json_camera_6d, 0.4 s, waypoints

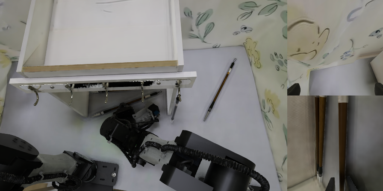R -74 42 738, -23 -55 80, 26 76 59, 14. L -442 -131 509, 14 -61 78, 99 12 -8, 94. Camera 721, -7 -32 -94
{"right": {"position": [-0.074, 0.042, 0.738], "rotation": [0.938, -0.346, 0.028, 0.263, 0.761, 0.593], "gripper": 0.014}, "left": {"position": [-0.442, -0.131, 0.509], "rotation": [0.040, -0.783, -0.620, 0.990, 0.117, -0.084], "gripper": 0.094}}

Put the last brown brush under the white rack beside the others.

{"right": {"position": [-0.082, -0.007, 0.755], "rotation": [0.965, -0.263, 0.005, 0.208, 0.772, 0.600], "gripper": 0.015}, "left": {"position": [-0.442, -0.131, 0.508], "rotation": [0.040, -0.783, -0.621, 0.990, 0.117, -0.084], "gripper": 0.094}}
